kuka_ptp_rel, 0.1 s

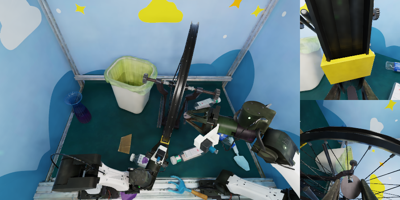R joints 44 52 81 -42 -19 -88, 168 -78 431, 45 86 -24, 22 15 96, 32. L joints -90 83 23 78 -61 21, 153 -5 234, 88 -46 13, -45 -89 -11, 30. Camera -101 86 870, 61 -4 -79, -3 -100 3

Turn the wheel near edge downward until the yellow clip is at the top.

R: GRIP(27.4)
L: PTP_REL {A1 0.39, A2 1.09, A3 -0.07, A4 0.13, A5 -0.23, A6 -0.08}
L: GRIP(29.8)
